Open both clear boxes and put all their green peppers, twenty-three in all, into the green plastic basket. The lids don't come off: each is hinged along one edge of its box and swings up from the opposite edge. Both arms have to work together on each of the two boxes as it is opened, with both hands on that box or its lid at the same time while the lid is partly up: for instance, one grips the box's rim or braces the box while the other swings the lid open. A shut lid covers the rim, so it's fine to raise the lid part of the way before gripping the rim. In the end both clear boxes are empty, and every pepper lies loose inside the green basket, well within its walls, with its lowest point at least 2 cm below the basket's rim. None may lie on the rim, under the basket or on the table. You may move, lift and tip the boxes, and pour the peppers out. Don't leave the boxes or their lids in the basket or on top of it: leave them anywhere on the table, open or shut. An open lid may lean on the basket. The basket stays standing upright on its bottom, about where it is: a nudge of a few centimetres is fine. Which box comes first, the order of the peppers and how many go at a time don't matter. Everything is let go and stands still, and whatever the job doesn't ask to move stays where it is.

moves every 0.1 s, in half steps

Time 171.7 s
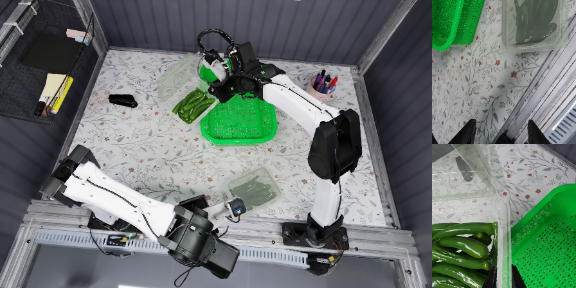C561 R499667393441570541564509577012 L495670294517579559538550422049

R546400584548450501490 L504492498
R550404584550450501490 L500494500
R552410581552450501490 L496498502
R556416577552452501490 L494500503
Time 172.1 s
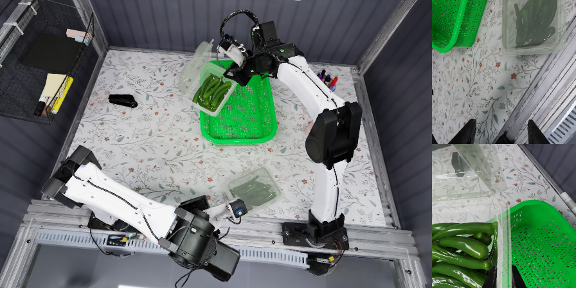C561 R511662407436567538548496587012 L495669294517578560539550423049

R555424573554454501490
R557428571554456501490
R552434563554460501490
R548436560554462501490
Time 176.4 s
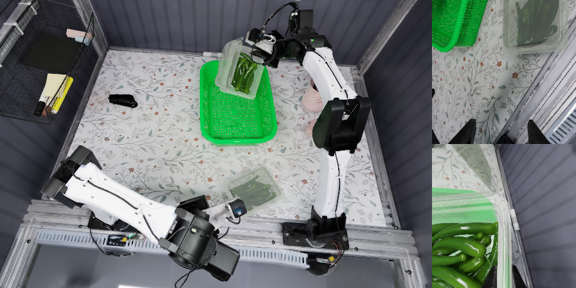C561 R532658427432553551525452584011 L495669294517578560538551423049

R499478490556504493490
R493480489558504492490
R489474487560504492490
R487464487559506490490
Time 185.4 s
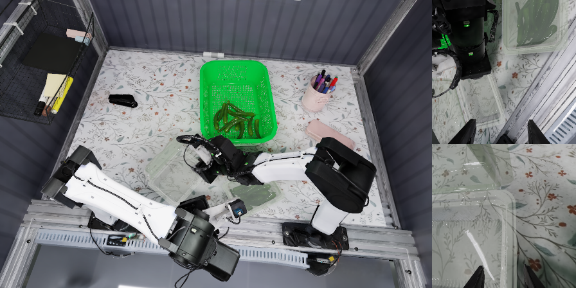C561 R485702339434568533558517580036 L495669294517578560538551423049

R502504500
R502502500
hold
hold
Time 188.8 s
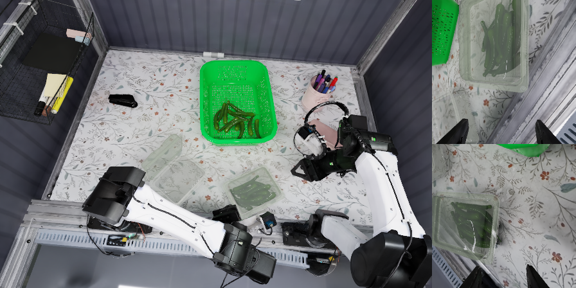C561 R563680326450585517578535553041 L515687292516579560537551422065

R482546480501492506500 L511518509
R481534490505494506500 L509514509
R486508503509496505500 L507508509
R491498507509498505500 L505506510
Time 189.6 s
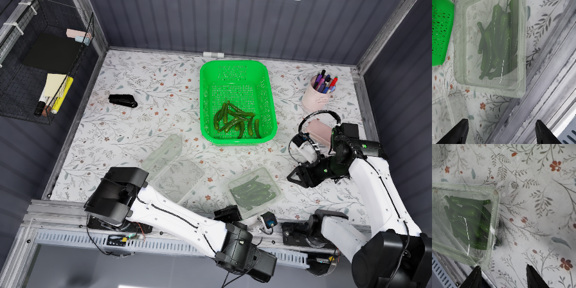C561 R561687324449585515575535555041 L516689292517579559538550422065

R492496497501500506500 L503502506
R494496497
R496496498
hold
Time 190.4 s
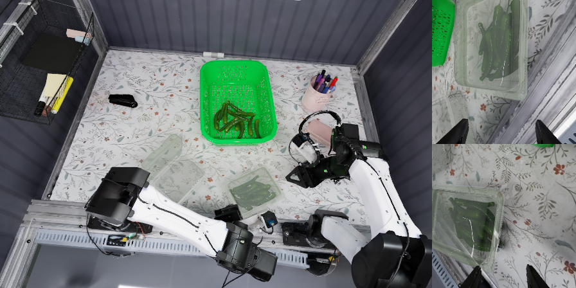C561 R560687324447584515574537556041 L517689293517578560538551423065

R488532499500498500500 L514532503500502500500
R484544500 L516544504
R486544503 L518548504
R491540511506500499500 L520544502
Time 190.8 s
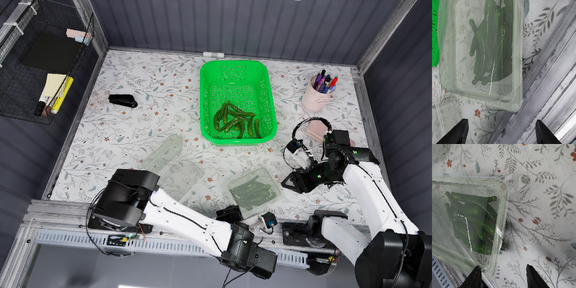C561 R558694321446584511573540556041 L518696294515578560537552423065

R493540513508502499500 L520540500
R495536515508502497500 L518538500
R493534513506502497500 L518534500
R497520514508502497500 L514522499
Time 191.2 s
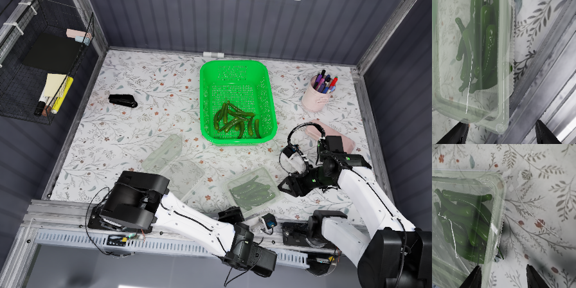C561 R556699321446583512573539556041 L519702295515578561537553423065

R493512511506502497500 L520510500
R488512501 L524510502
R485512495 L530508503496500496500
R489512491 L532508501493500495500
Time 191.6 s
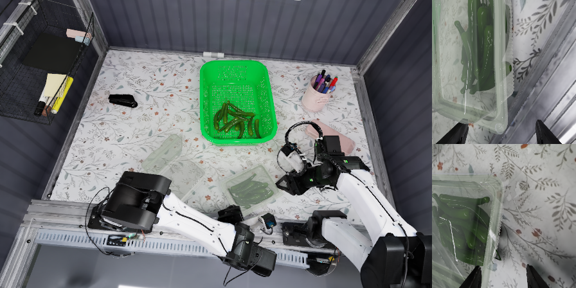C561 R555699323447583517574535557041 L518702296513577563534556424065

R492514481490498503500 L540506498493500487500
R491512473485496507500 L546502496492500479500
R491510467483494510500 L552500495494498474500
R488510463481492512500 L556498495493498471500
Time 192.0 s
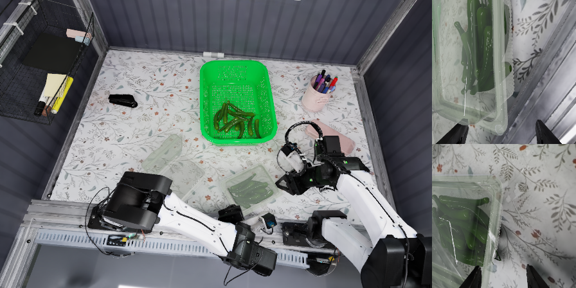C561 R555699323447583518574536557041 L518702296513577563534556424065

R488510463483492510500 L556498495493498471500
R489508465483492510500 L554500493493498473500
R489508465483494508500 L554500493493498473500
R488508463483494508500 L554500493491498473500
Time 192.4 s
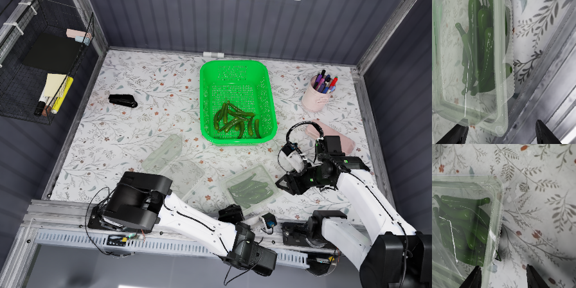C561 R555699323445582517573537557041 L519702296514576563534556425065

R489508465483494508500 L554500493491498473500
R489508465483494508500 L552500493491498473500
R489508465483494508500 L552500493491498473500
R488508463482494506500 L552500493491498473500
R488508463484494506500 L551498491491498473500
R489502465482490506500 L555492491491494473500
R489496467482486506500 L559486488492490475500
R486494475482476506500 L563482490494480474500
R481492486482468506500 L568480494494472474500
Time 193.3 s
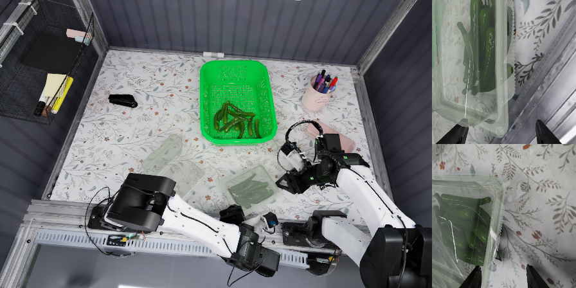C561 R555699324445583513571537560041 L520702296511576564538557427065

R477488492483462508500 L568474498494468474500
R471482495485460509500 L565470504496466474500
R471476489487464509500 L555462509498470476500
R470472479487470509500 L546456514500474478500
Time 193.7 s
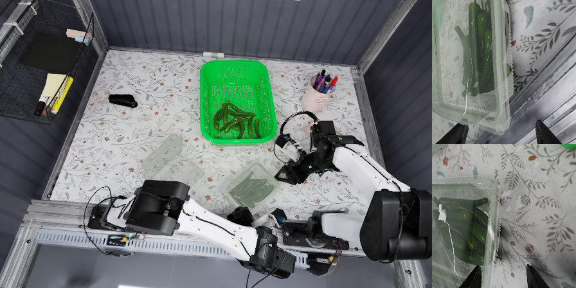C561 R554698330446584505562537569041 L525701295504577563550553432065

R473462470485478509500 L532446519502482482494
R475458466483484510500 L522438524504490484494
R475454466481488510500 L515434529505494485489
R475452466479492508500 L509430531505496485493
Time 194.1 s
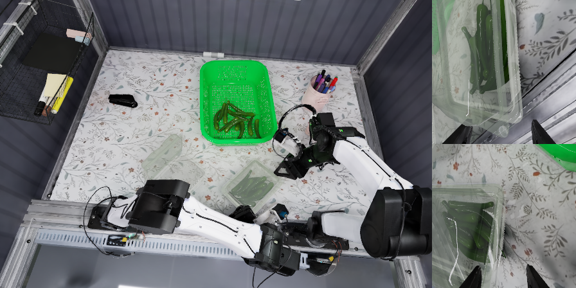C561 R552692332445584503558535573041 L524697296500577563553554435055

R473452472481492508500 L509418533504498482489
R472452477481494508500 L507408533502498480492
R470456481478496506500 L502406538502500480483
R470458483474498502500 L496410543502500484487
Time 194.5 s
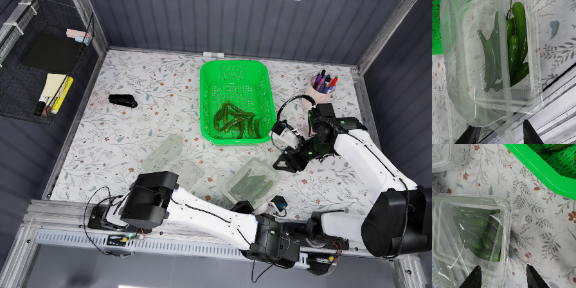C561 R550685335445583504557534575041 L522689299501578563555552435037

R468462483467498495500 L488414547505500485480
R470466483461498490500 L485418550505500487486
R470472483456498484500 L481420554505500487472
R472476483454500480500 L479420558507500485479
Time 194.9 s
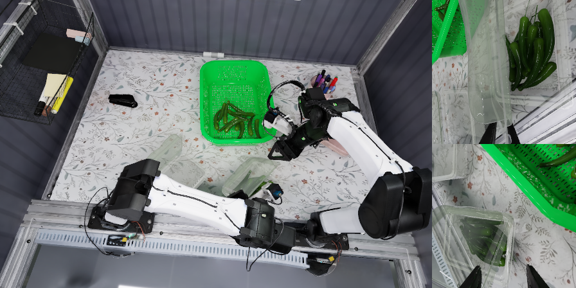C561 R545679340449586497558537573041 L517680305500578563554553435005

R479482474458500484500 L489434549502500480492
R488492463462500486500 L505456530492500475500
R510498483472502485500 L500470516486500479500
R527498507478502482500 L489476507480502482500
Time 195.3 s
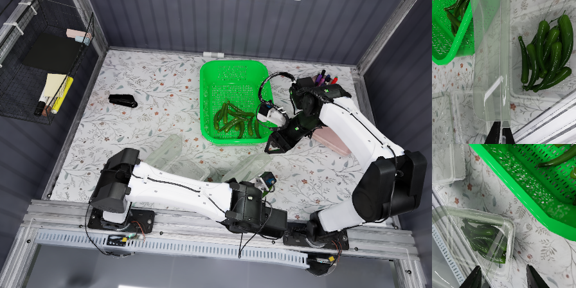C561 R543677343454588490561539569041 L513676310502580561556549433001

R541498526482502484500 L489478509478500480499
R554498541487502487500 L489478507478500478499
R560508520505504493500 L492478503476502478499
R557518491520506498500 L494480501476504478499
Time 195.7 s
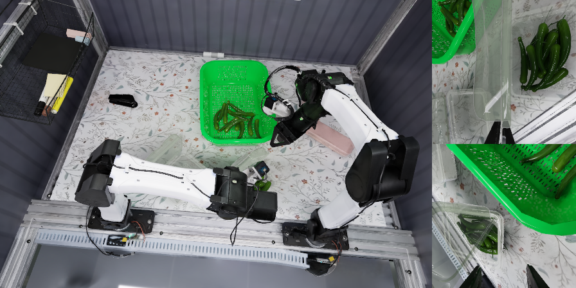C561 R548677348456589487565542564041 L511675313507583555560541431001

R542526458532506501509 L500482496480504482499
R530520453545508506509 L503484490487504487499
R516518462553510507505 L507486485491504491499
R509520471551512511500 L507488485491504491499
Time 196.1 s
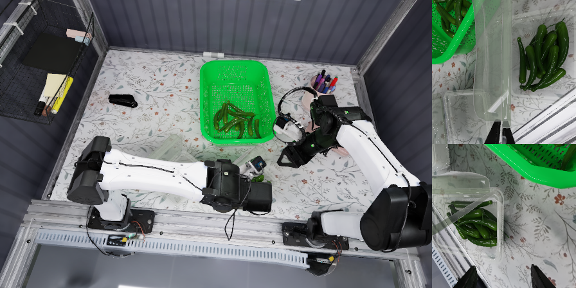C561 R554683334453588504567533566050 L510674314510585551561535429001

R504522478547514512500 L505488485491502491499
R503518486543514512500 L505488485491502491499
R500510496533512511500 L503488488493502493499
R500504502529512509500 L501490492495502494499
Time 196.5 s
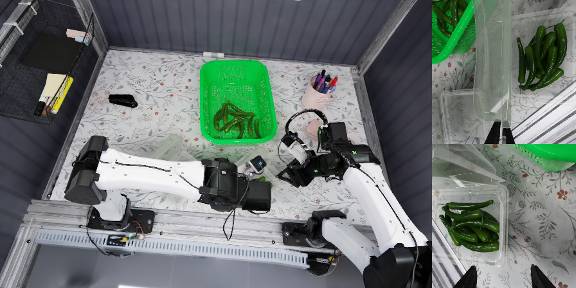C561 R555687327450584521569525568050 L511673313512586549562532428001

R498504504525510508500 L502494496
R500508500521510508500
R500504502519508506500
R503500506515508505500
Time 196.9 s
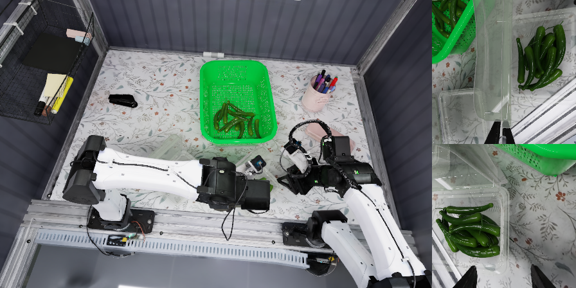C561 R555688324447579532571521567050 L511673312514587548562530427001

R503500506515506505500
R502504504515508505500
R502504502515508505500
R500502504513506505500
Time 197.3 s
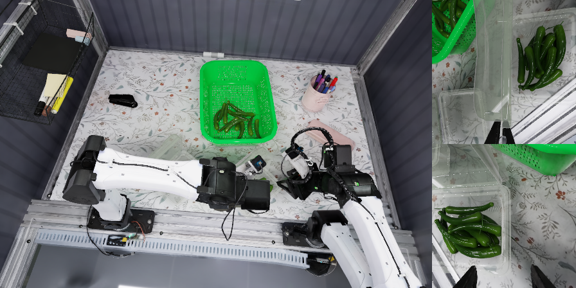C561 R555690323446576537572519566050 L511673312514587548562530427001

R501498510510504503500
R501496514508504501500
R504494516508504501500
R504492516508504499500
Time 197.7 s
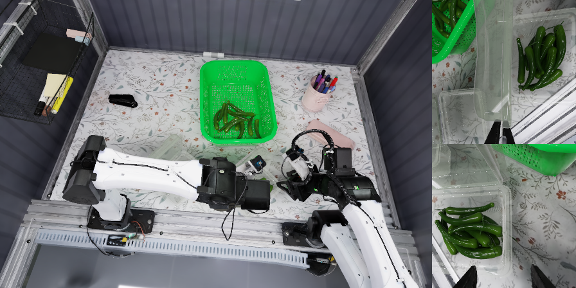C561 R554690322446575538573519566050 L511673312514587548562530427001

R503494514508502499500
R503494514508502499500
R503494512506502499500
R503496510
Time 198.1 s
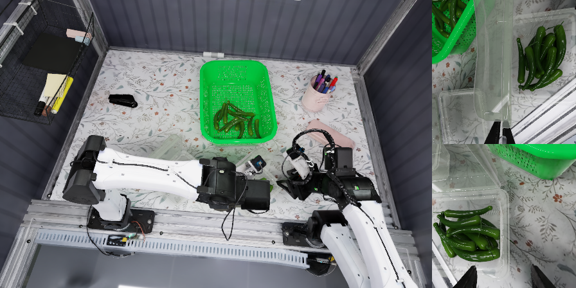C561 R555690323446574540573518566050 L511673312514587548562530427001

R503498506
hold
hold
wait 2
R483520510500498500500
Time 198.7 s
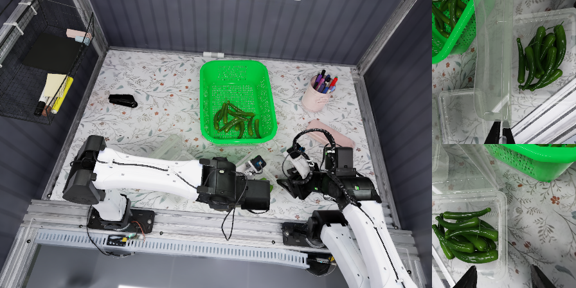C561 R555689324446573542574517565050 L511673312514587548562530427001

R466540519500496500500
R456554526
R461552538
R474532547506510499500
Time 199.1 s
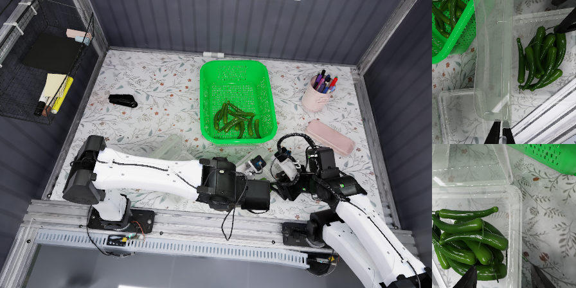C561 R548699325444575535570520569050 L511673312514587548562530427001

R480520548510510499500
R488506539512508499500
R491500529510506499500
R496498518508506499460
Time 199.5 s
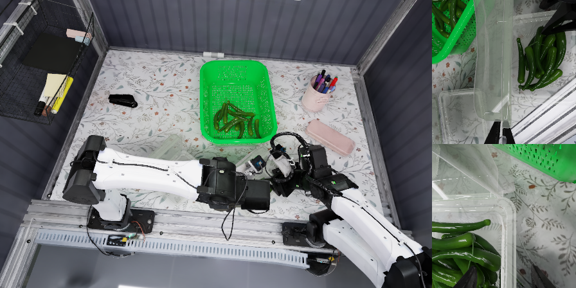C561 R546701329445574538571519567041 L511673312514587548562530427001

R499498512506504499460
R501500508504504500469
R498500504502502500488
R498500504502500500489
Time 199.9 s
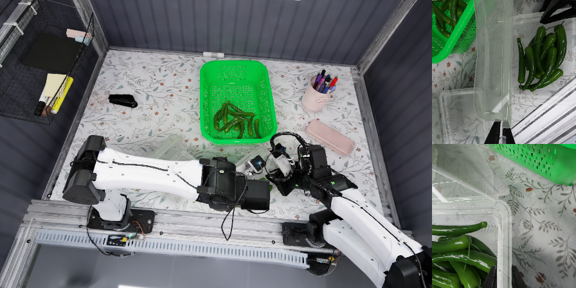C561 R546701330445574540572518567012 L510673312513587548561531427001

R500500504502500500490
R500500504502500500490
L502500500500500498521
L502500500500500498521
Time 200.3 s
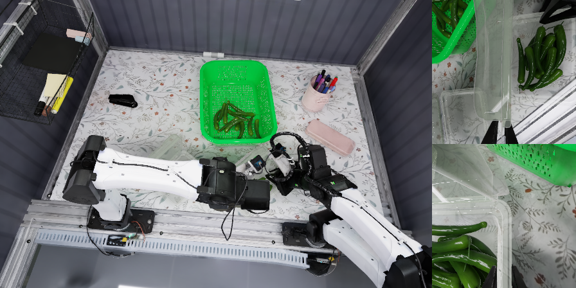C561 R546701330445573540573518566012 L511672313514587548562531427013

L500500498498500500516
L498502498
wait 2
L485502487
L476502478
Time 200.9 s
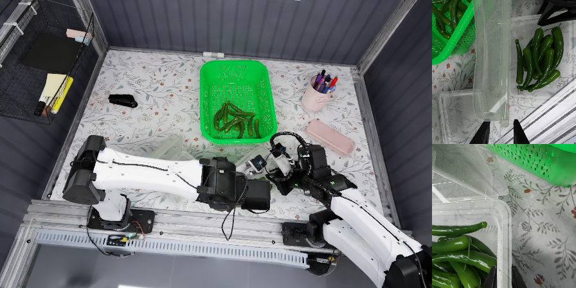C561 R546701330445573541573517566012 L511672312514587548562530427021

L474502480
L466504479
L462504484
L460506482
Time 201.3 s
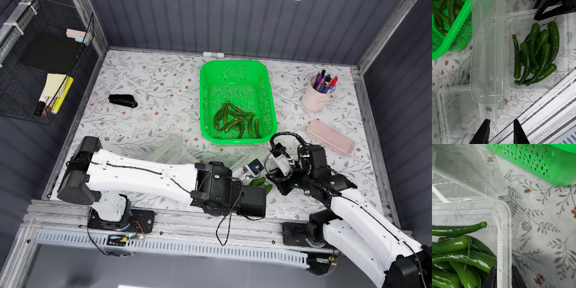C561 R546701330445573541573517566012 L509672309516587547561529427021

L464506483
L464506485
L467508487
L467506489
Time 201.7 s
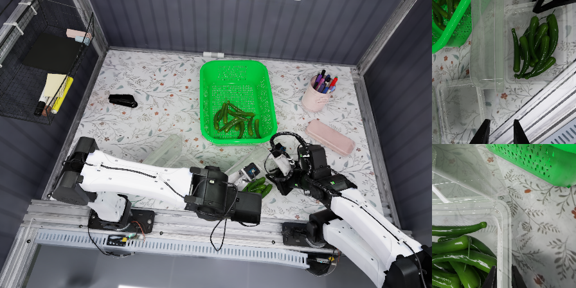C561 R546701330445573540573517567012 L507672307516587547561529426021

L469506491
L473506495
L476506498
L478506500
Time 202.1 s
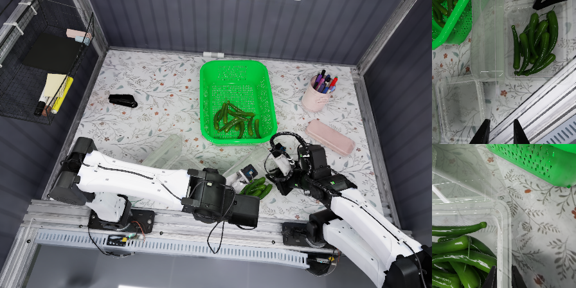C561 R546701330445573540573517567012 L505672306516587547562528427021

L480506500
L480506500
L480506500
L482504502
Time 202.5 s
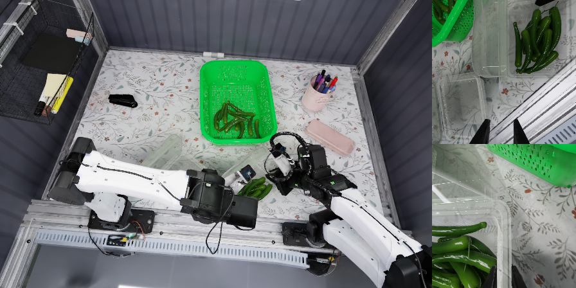C561 R546701330445573540572517567012 L504672305514587547562529427021

L490502501
L496502500
hold
hold
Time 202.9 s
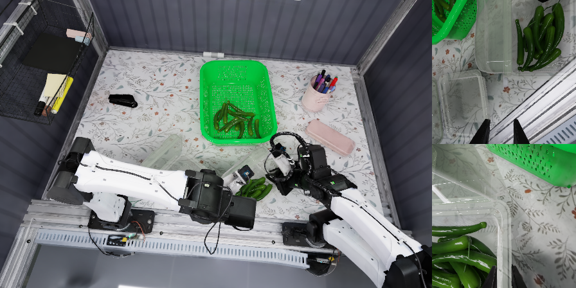C561 R546701330445573540572517567012 L503672305514587547562530427021

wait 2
R503492488496498496490 L499494490502504500500
R508484477491496491490 L498488480502508500500
R521472472497494486490 L494474456502516500500
R533460471504492484490 L492460440500522498500
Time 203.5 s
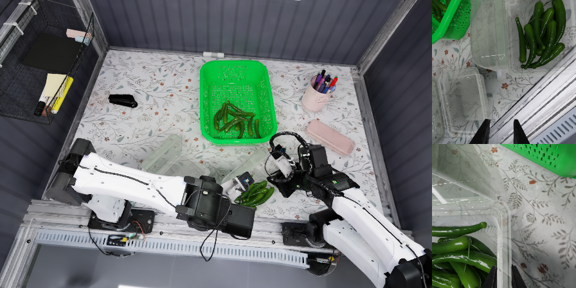C561 R547700327447577536571518568012 L502672301515587547556532424021

R546430482520494482490 L494452438500524496528
R559410488526496479490 L497450446498520496528
R557392507528498481490 L497462464498512498516
R550384521527498483490 L498472476500508498500
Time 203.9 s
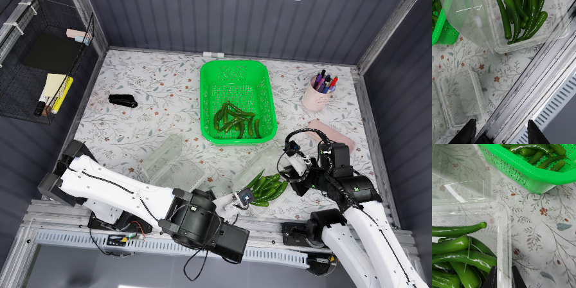C561 R555684328453573549573501568012 L501666292522587545548531418049

R536388537521494486490 L499484488
R523388550517490488490 L501488494
R509392573517486492490 L506488497
R499396593520482494490 L506488499
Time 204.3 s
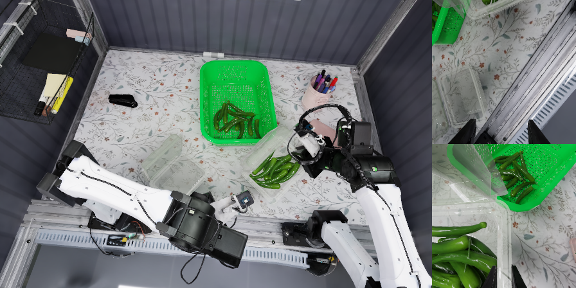C561 R559669336456572553572493569012 L500666291521587545546532417049

R490410605518480496490 L508488497
R485418614518480496490 L508488497
R479426619520480498490 L508490497
R475432619520480498490 L504496500
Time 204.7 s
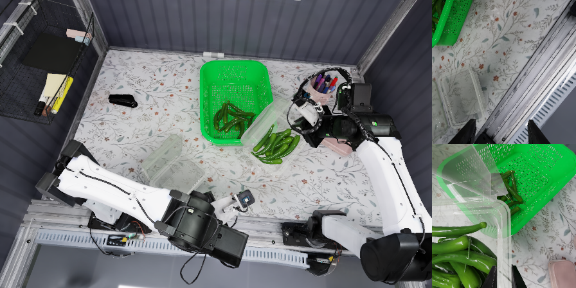C561 R558659355453573550565490576012 L501664291523587545547530417049

R469436617520480498490
R465440618520480498490
R463450618518480498490
R463456618518480498490
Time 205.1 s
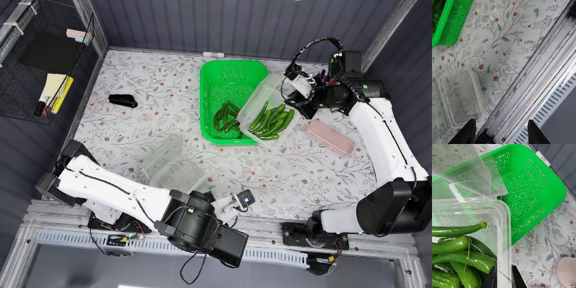C561 R554653374450571549557485581012 L501664291523587545547530417049

R461460620520482498490
R461462620522482498490
R459468622526482498490
R460470624528482497490
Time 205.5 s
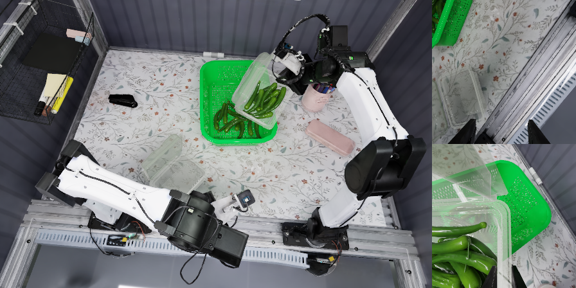C561 R549651393447569549550479584012 L501664291523587545547530417049

R460478626530482495490
R458482627530482495490
R461488616530484495490
R462492606528486495490
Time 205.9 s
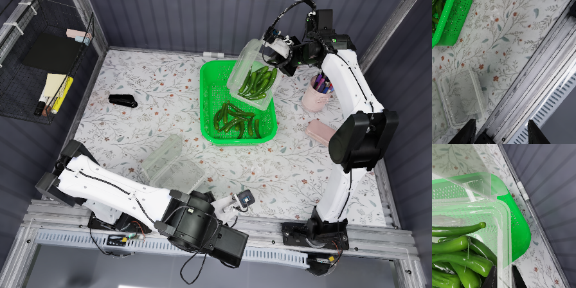C561 R544653413445566552542468585012 L501664291523587545547530417049

R466494586524490498490
R471492573520492500490
R477490552516494500490
R482486540512496503490
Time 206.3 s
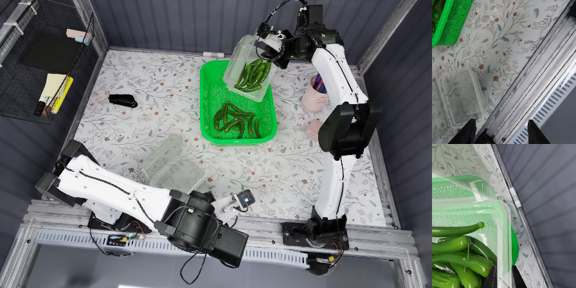C561 R541655423444563554539463584012 L501664291523587545547530417049

R484484524510498503490
R487482515508498503490
R487484511508498503490
R489484511508498503490
R489484511508498503490
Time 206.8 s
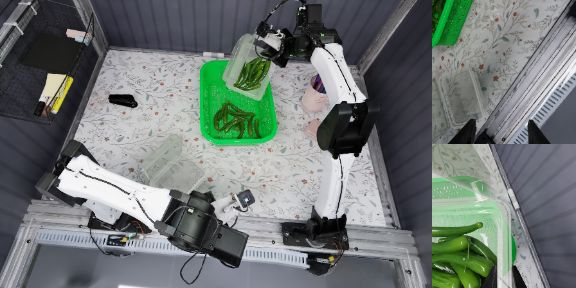C561 R541655424444562555539462584012 L501664291523587545547530417049

R489484509506498501490
R489486509506498501490
R493490507
R496498502
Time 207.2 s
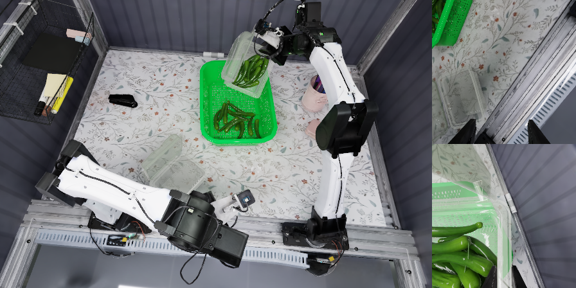C561 R539653425443560556538459583012 L501664291523587545547530417049

hold
hold
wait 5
R504498504508502497490
R505494510518504494490
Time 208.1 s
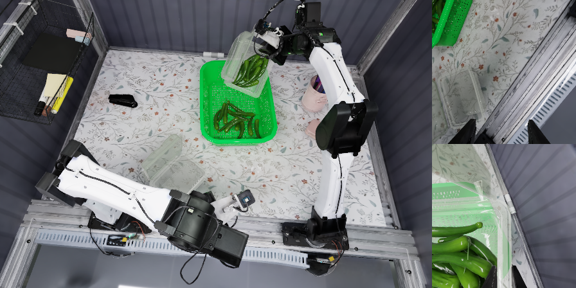C561 R539653426443560556538459583012 L501664291523587545547530417049

R507490511525504492490
R509472509533506489490
R508448497545508486490
R507436487555508485490
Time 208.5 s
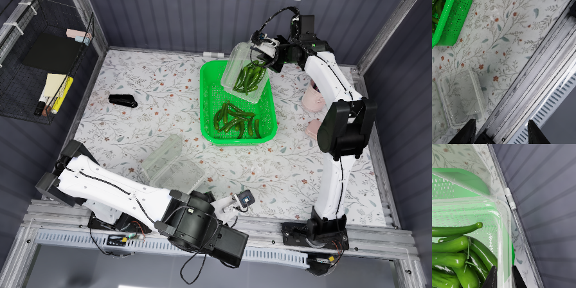C561 R539662426446559560537452580012 L501664291523587545547530417049

R504442476559508482490
R502448476559510482490
R504450480559512482490
R506444479559512482490
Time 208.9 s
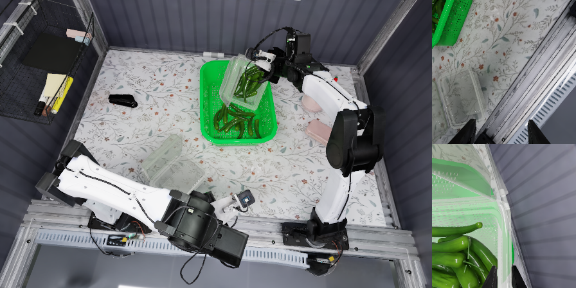C561 R537664419451551571533436569012 L501664291523587545547530417049

R508438479559514482490
R508432477559514484490
R505428473559514484490
R505426471559514484490
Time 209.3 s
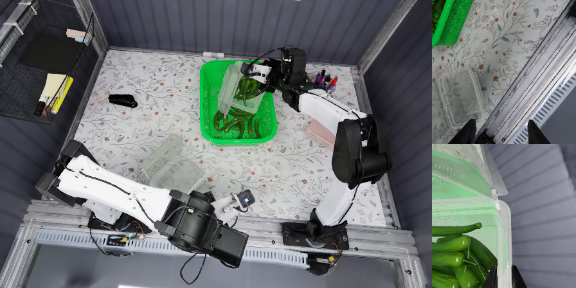C561 R535664414455542579529423557012 L501664291523587545547530417049

R507424469559514484490
R509422469559516486490
R509422467559516486490
R509422465559516486490
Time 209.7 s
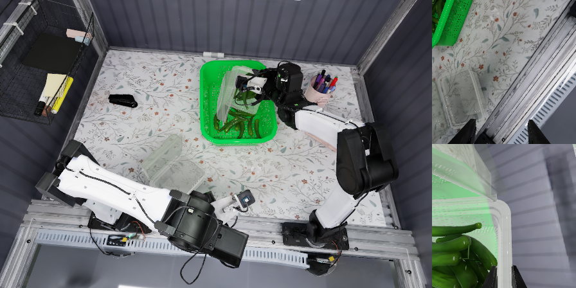C561 R532663407459528587522410539012 L501664291523587545547530417049

R509422463559516486490
R511422463559518488490
R511422463559518488490
R513422463559518488490
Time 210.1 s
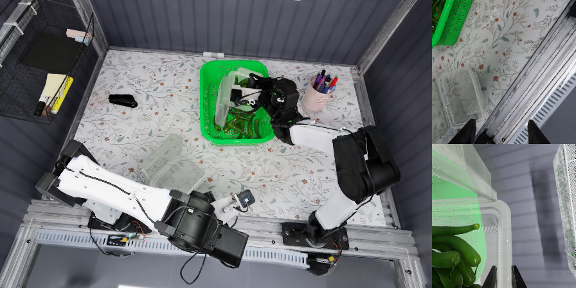C561 R530661401461513591514403520012 L501664291523587545547530417049

R513420463557518489490
R514416462557518491490
R513422465553516491490
R513432467547514491490
